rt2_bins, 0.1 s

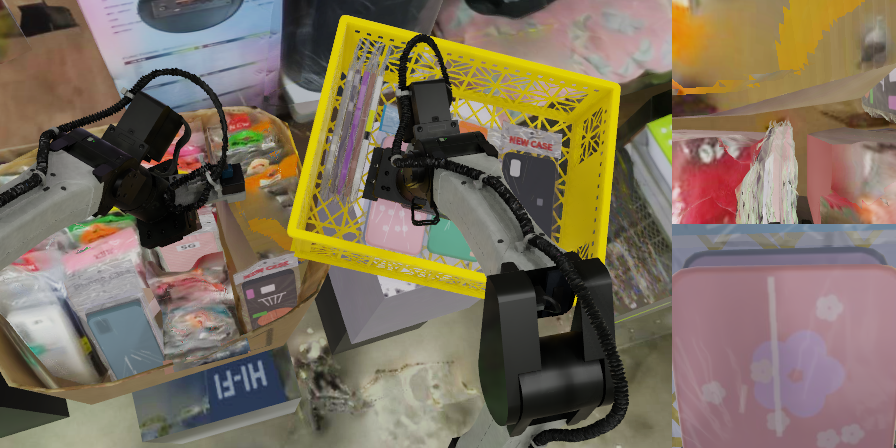R 385 -254 28, 24 2 -97, -23 -97 -8, 75. L 346 35 8, 0 -39 -92, -97 -21 10, 8. Camera 51 -79 928, 30 -8 -95, -3 -100 8

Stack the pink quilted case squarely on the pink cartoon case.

0 128 128 128 128 128 128 72 128 128 128 128 128 128 235
